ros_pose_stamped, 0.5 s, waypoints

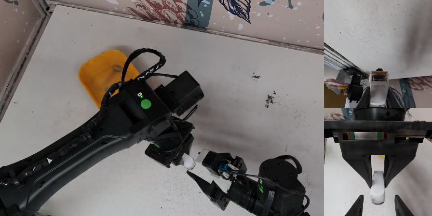R 254 -60 186, 35 80 -48, 92 -39 2, 48. L 269 -22 174, -17 -43 -89, 93 -37 0, 24. Camera 157 5 760, 35 7 -93, 21 -98 0
right_pose: {position: {x: 0.2538, y: -0.0601, z: 0.1862}, orientation: {x: -0.715, y: -0.480, z: -0.428, w: 0.274}}
right_gripper: {position: 0.0476}
left_pose: {position: {x: 0.2690, y: -0.0215, z: 0.1739}, orientation: {x: 0.803, y: 0.546, z: -0.198, w: 0.134}}
left_gripper: {position: 0.0242}

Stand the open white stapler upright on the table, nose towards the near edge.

right_pose: {position: {x: 0.2577, y: -0.0491, z: 0.1602}, orientation: {x: -0.728, y: -0.470, z: -0.421, w: 0.270}}
left_pose: {position: {x: 0.2693, y: -0.0218, z: 0.1737}, orientation: {x: 0.803, y: 0.545, z: -0.198, w: 0.137}}
left_gripper: {position: 0.0211}
